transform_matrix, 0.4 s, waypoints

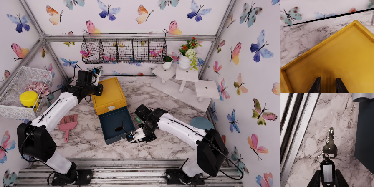R 174 -77 119, -7 28 -96, 92 39 5, 21. L 451 186 237, 70 -18 -69, -25 -97 -1, 21. Camera -117 -62 893, 62 0 -78, 0 -100 0
right matrix: -0.387 0.919 -0.069 0.174 0.878 0.391 0.275 -0.077 0.280 0.046 -0.959 0.119; gripper: 0.021
left matrix: 0.665 -0.254 0.702 0.451 -0.180 -0.967 -0.180 0.186 0.725 -0.007 -0.689 0.237; gripper: 0.021

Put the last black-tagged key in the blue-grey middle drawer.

right matrix: -0.410 0.907 -0.095 0.192 0.871 0.420 0.254 -0.048 0.271 0.021 -0.962 0.186; gripper: 0.019
left matrix: 0.728 -0.255 0.637 0.437 -0.193 -0.967 -0.165 0.190 0.658 -0.003 -0.753 0.211; gripper: 0.020
